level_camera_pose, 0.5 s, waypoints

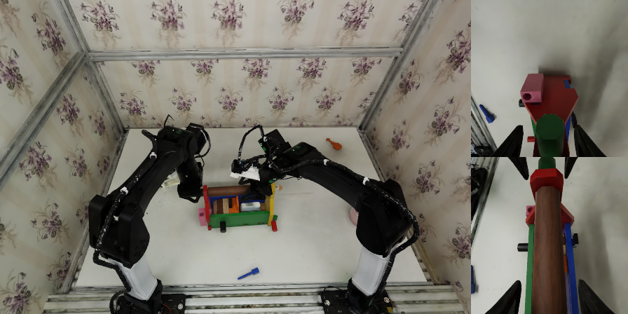R 26 705 450, -69 72 -6, -6 3 100, 58. L -127 697 436, 7 100 0, -5 0 100, 53. Camera 875, 0 77 64, 100 0 0
R506676363431572494494503600058 L468674359507600500495500600053

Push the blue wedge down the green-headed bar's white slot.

R527656366429570500501501600059 L469664354514598516514482598053
